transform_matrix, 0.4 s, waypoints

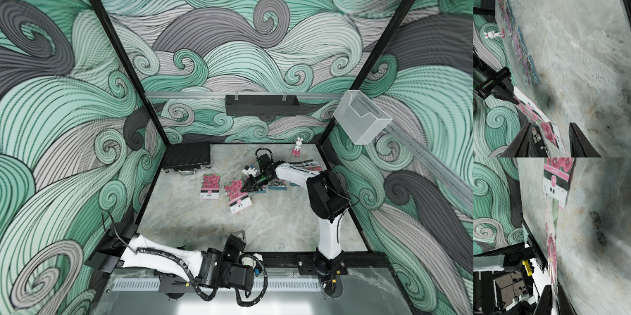R 304 26 103, -30 83 -48, 13 -46 -88, 2. L 85 42 123, 71 -39 -59, -50 30 -81, 37. Camera -54 60 795, 64 0 -77, 0 -100 0
right matrix: 0.946 0.127 -0.298 0.304 0.322 -0.463 0.826 0.026 -0.033 -0.877 -0.479 0.103; gripper: 0.002
left matrix: -0.493 -0.503 0.710 0.085 -0.870 0.303 -0.389 0.042 -0.020 -0.809 -0.587 0.123; gripper: 0.037

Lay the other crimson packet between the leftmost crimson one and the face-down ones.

right matrix: 1.000 -0.022 -0.015 0.410 0.004 -0.433 0.901 0.047 -0.026 -0.901 -0.433 0.055; gripper: 0.000
left matrix: -0.490 -0.502 0.712 0.085 -0.871 0.300 -0.389 0.044 -0.018 -0.811 -0.585 0.125; gripper: 0.038
